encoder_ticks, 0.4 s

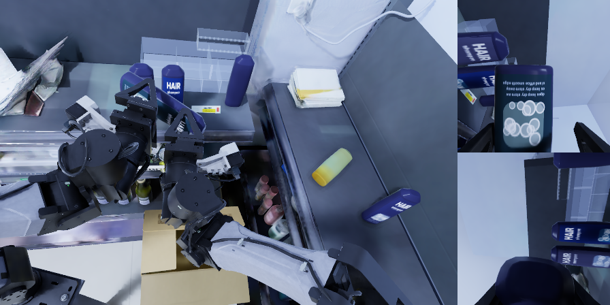R joints 64 106 63 58 49 80, 325 79 293, 96 24 14, 13 5 -99, 56. L joints -45 67 37 34 -48 -84, 335 157 313, 100 6 6, -6 -6 100, 86. Camera -1 2 698, 58 -4 -82, 21 -96 20
2781,3252,2759,2702,2608,2959,56,1531,2806,2470,2440,1500,1091,86

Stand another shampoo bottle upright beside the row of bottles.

2735,3189,2764,2539,2521,2878,15,1430,2653,2383,2358,1396,1100,86
